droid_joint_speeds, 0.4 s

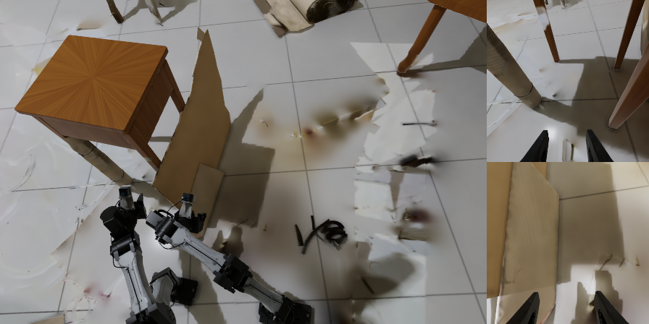R joints 68 132 134 -86 40 66, 272 159 189, 63 -16 -76, -6 -99 16, 55. L joints 40 54 48 -22 19 18, 281 398 265, 85 30 -44, 27 -95 -14, 39. Camera 24 -176 1267, 42 17 -89, 20 -98 -9

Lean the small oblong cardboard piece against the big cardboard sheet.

[0.03, -0.15, -0.13, 0.03, 0.09, 0.00, 0.42, 0.00, 0.00, 0.00, 0.00, 0.00, 0.00, 0.58]
